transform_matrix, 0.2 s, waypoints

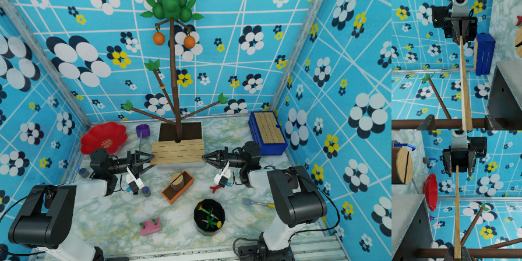R 326 -105 203, 15 99 1, -1 0 100, 5. L 328 104 210, 13 -99 0, 3 0 -100, 45. Camera -65 -43 839, 65 -4 -76, -7 -100 -1
right matrix: -0.988 -0.013 0.153 0.326 0.153 -0.003 0.988 -0.105 -0.013 1.000 0.005 0.203; gripper: 0.005
left matrix: -0.991 0.033 0.128 0.328 -0.128 0.004 -0.992 0.104 -0.033 -0.999 0.000 0.210; gripper: 0.045

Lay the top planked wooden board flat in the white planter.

right matrix: -0.988 -0.009 0.154 0.326 0.154 -0.003 0.988 -0.105 -0.009 1.000 0.004 0.203; gripper: 0.000
left matrix: -0.991 0.011 0.135 0.332 -0.135 0.006 -0.991 0.103 -0.012 -1.000 -0.005 0.203; gripper: 0.000
